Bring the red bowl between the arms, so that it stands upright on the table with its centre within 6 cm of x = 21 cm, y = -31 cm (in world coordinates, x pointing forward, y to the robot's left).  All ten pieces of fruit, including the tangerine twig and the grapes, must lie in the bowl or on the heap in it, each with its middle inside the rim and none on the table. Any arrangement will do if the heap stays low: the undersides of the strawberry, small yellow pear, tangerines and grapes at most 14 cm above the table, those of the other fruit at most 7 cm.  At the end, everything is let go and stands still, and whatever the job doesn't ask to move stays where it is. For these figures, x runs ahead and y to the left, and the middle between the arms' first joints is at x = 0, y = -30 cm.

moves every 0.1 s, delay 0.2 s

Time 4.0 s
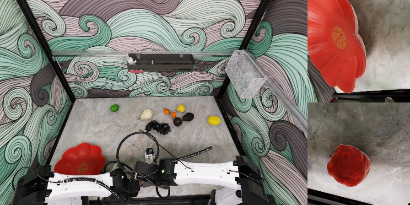C547 R495694310480592533596513523094 L437697305446574540559567455047

hold
hold
hold
hold
hold
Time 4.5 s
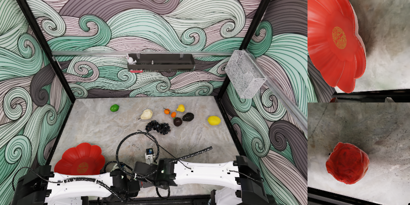C547 R496694309481593532597512523094 L437697305446574540559567455047

hold
R495510504500493502500
R490521506499485503500
R487532508498478504500 L496512504
R485538509497474504500 L491524508500502499500
R480538508497473506500 L484534513
R477537507497474507500 L481538516500504499500
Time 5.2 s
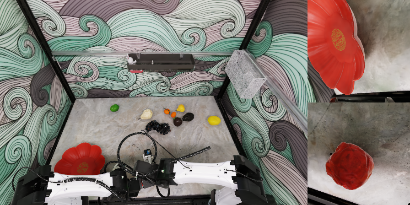C547 R494700310477593528593513534094 L437699305447574541559567455047

R476536506499480507500 L485535518501504497500
R477536506500487506500 L489532519501505497500
R481530505500492505500 L493525517501504497500
R485525505500495504500 L495520515501504497500
R490514504501496504500 L499513510501504498460
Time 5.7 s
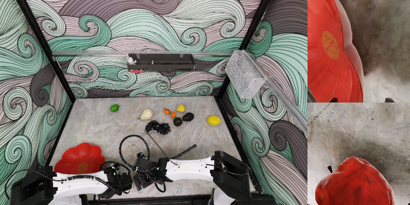C547 R489715313470594518584517552094 L428711310446574540558567454047

R495508503501497504500 L500508506501503498460
R498501502500498503460 L501504503501503499476
R501499501500498502460 L500505501500501499495
R502499500500499502460 L498505499
R502499501500499502460 L498504498
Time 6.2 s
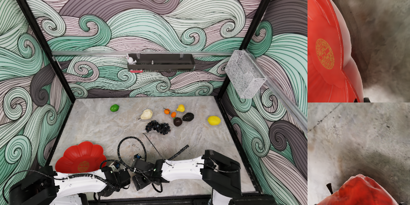C547 R485719314467593518582519555076 L428714313448574542558567454005

R502499501500499502460 L498504498
R502499501500499502460 L498504497
R504484501 L498496497
R506469502 L499489496
R506468502 L499488496
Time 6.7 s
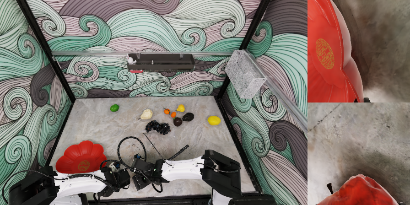C547 R485719314467593518582519555074 L428715314448573544558568454005

R506460504 L498483497
R509458505501498500490 L498479500
R514454505 L499475501
R511465504 L498479501
R518470507 L497484501501500503496
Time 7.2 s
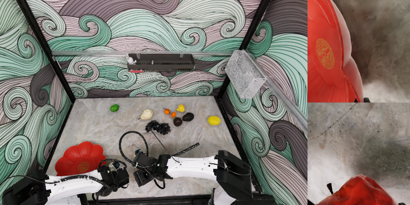C547 R487707315466592518582519554074 L428712313451576542560565453005

R527475510500499497490 L496489501501500503496
R524478509 L498490501
R525477512 L499491502
R527479515501497500490 L499491502
R533484518501497499490 L500492503
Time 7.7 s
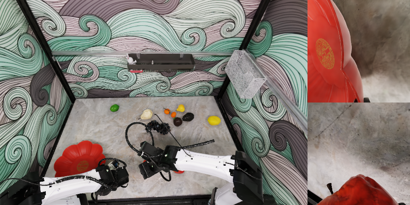C547 R494697320469593520583517553074 L427709312450576541559565452005

R537488521502497498490 L500494503
R537492518501496498490 L499496502
R538496516501495498490 L499497502
R538499515500495498490 L500498502
R538499515500495498490 L500498502
